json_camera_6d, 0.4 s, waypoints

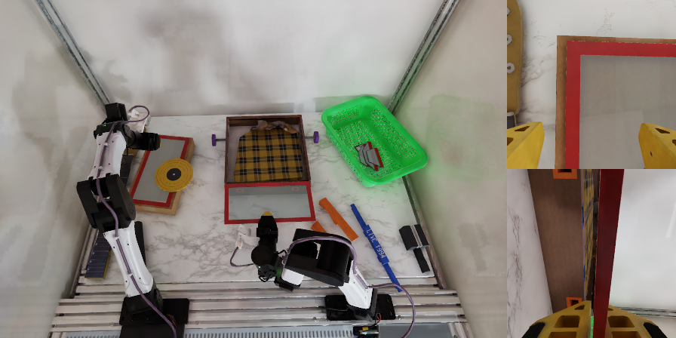R 45 152 969, 1 -81 58, -2 -58 -81, 2. L -390 -99 1084, 13 1 99, 99 8 -13, 60. Camera 986, -1 -52 -85
{"right": {"position": [0.045, 0.152, 0.969], "rotation": [-1.000, 0.003, 0.029, -0.025, -0.583, -0.812], "gripper": 0.002}, "left": {"position": [-0.390, -0.099, 1.084], "rotation": [0.083, -0.997, -0.005, 0.988, 0.083, -0.129], "gripper": 0.060}}

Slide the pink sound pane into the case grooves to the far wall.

{"right": {"position": [0.048, 0.154, 0.971], "rotation": [-0.999, 0.004, 0.034, -0.030, -0.584, -0.811], "gripper": 0.000}, "left": {"position": [-0.389, -0.099, 1.084], "rotation": [0.083, -0.997, -0.006, 0.988, 0.083, -0.129], "gripper": 0.060}}
